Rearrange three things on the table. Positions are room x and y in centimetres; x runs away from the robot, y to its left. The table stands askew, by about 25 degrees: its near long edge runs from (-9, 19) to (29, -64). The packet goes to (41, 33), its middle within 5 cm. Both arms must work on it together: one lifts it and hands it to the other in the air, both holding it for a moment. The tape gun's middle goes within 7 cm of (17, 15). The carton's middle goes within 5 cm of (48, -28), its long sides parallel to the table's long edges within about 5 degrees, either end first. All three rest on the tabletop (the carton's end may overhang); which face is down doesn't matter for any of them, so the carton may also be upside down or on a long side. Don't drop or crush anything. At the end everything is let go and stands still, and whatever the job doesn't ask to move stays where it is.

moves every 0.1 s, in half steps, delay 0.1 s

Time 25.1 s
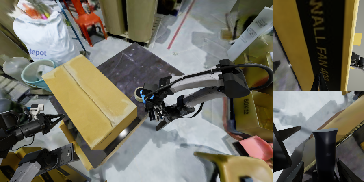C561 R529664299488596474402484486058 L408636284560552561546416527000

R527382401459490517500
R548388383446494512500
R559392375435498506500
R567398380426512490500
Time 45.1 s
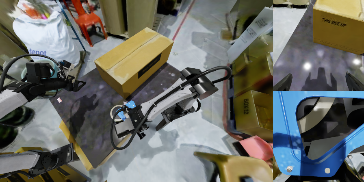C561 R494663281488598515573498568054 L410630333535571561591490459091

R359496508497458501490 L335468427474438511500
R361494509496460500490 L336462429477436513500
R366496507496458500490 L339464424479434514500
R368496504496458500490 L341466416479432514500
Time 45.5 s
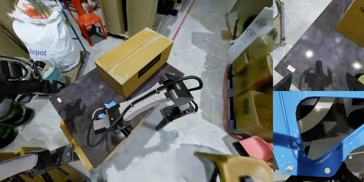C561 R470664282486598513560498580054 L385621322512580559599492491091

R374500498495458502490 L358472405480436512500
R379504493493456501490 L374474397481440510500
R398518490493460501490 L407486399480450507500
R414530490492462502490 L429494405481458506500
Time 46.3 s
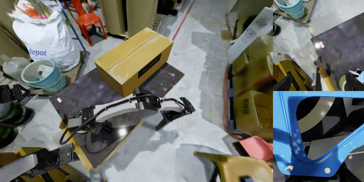C561 R444671282484598510533496594054 L361611301484586549595499532091

R490508497490496501490 L490520472489492499500
R495508497491498500490 L492522473489492499500
R495508497491498500490 L492522473489492499500
R495508497491498500490 L494522474489494499500
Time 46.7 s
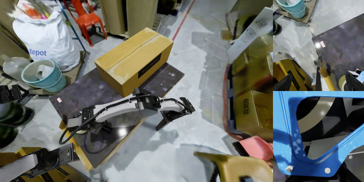C561 R443671281483598509532497595054 L361611300484586548594499533091

R495508497491498500490 L495520479491494500500
R495508497490498501490 L497518485494496499500
R495506497491498500490 L499520490494498499500
R501506498494498499490 L499516493495500497500
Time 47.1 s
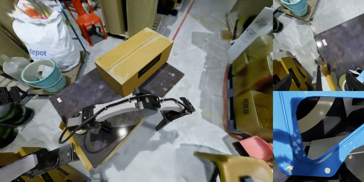C561 R442671281482598507532500595054 L360612298482587546593500536091

R505506498 L502510496
R507506499 L503504499
R507506499 L502504501
R507506499
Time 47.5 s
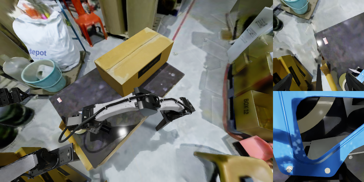C561 R442671281481598507531500595054 L360613297483588545593500536091

R507506499
R507506499
R505504498
R505506498
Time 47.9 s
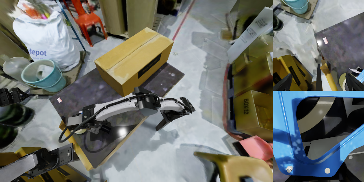C561 R442671281481598506531500595054 L360613297483588545593500536091

R504504500
R505504498499500497523
R505504498499500497523
R504504500499500497520
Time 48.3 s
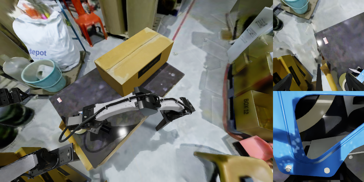C561 R442672281483598504531502595075 L360613297483588545593500536091

hold
R497496501
R496496503
R499492502505500498500
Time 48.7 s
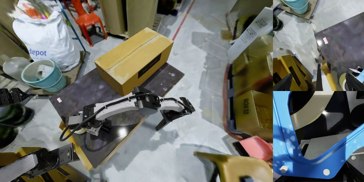C561 R443672281484599503531502595075 L360613297483588545593500536091

R504486502506500494500
R518466505506500489500
R532454508509500484500
R532430508504500500500
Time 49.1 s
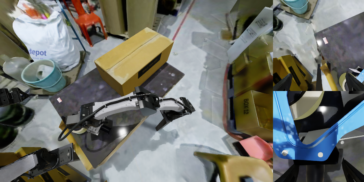C561 R449666282493600505531497595075 L360613297483588545593500536091

R518414505501500523500
R530398507497500535500
R536370508497500544500
R535378510497502544500
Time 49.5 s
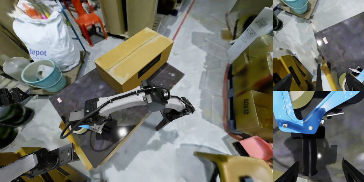C561 R453655283480598503531504595075 L360613297483588545593500536091

R535406510498502538500
R532444508499502522500
R527468508501502512500
R514480503502502508500
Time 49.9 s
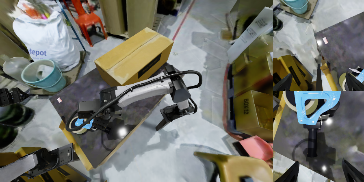C561 R458643284466594500530511595075 L360613297483588545593500536091

R506484501503502506500
R500482500503502506500
R500482500502502508500
R500482500501502507500
R500482500501502507500
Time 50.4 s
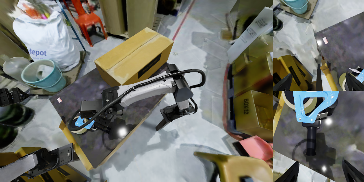C561 R459644285465594501530510595075 L360613297483588545593500536091

R498482499502502505500
R498488499
R498496499
hold
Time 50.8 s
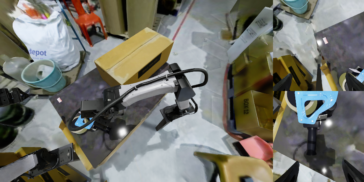C561 R459642285464593502531510595075 L360613297483588545593500536091

hold
hold
hold
hold
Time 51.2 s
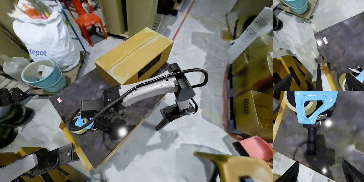C561 R459642285463593502531510594075 L360613297483588545593500536091

hold
hold
hold
hold
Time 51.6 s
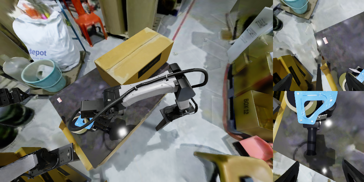C561 R459642285463593502531510594075 L360613297483588545593500536091

hold
hold
hold
hold
